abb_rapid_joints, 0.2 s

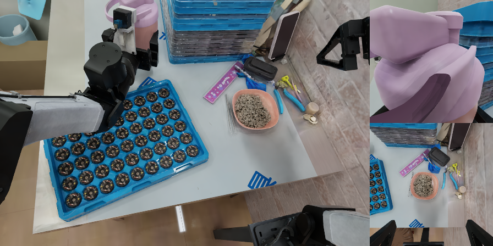R joints -12 76 98 -84 -5 -11, 272 -353 308, 47 0 -88, -1 -100 0, 95. L joints -35 129 74 57 -11 0, 524 -15 167, 91 -40 3, -40 -91 0, 82. Camera 65 6 566, 42 -18 -89, -20 -97 10
T_ROB_R: MoveAbsJ [-12.4,76.1,97.8,-84.3,-5.4,-10.6], vmax, fine, tool0;
T_ROB_R: g_MoveTo 94.6;
T_ROB_L: MoveAbsJ [-34.8,129.0,73.8,56.9,-11.0,0.2], vmax, fine, tool0;
T_ROB_L: g_MoveTo 81.5;

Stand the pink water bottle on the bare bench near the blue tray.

T_ROB_L: MoveAbsJ [-34.7,129.5,73.9,56.5,-10.7,0.0], vmax, fine, tool0;
T_ROB_L: g_MoveTo 64.6;
